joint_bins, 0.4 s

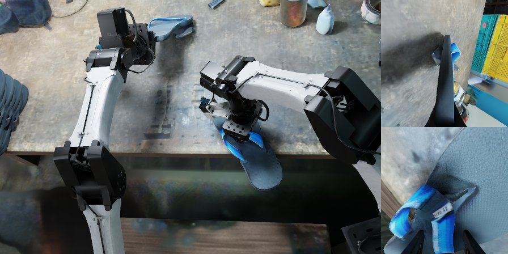R joints 34 128 100 -66 -6 -15, 333 -69 199, -12 5 -99, 74 -67 -12, 50. L joints -17 144 137 -34 10 -87, 630 88 329, 67 -39 -64, 60 -23 77, 12. Camera -9 -4 1031, 44 7 -90, -25 -95 -20

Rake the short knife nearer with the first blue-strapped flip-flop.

128 128 129 127 128 128 137 126 115 121 111 125 126 0
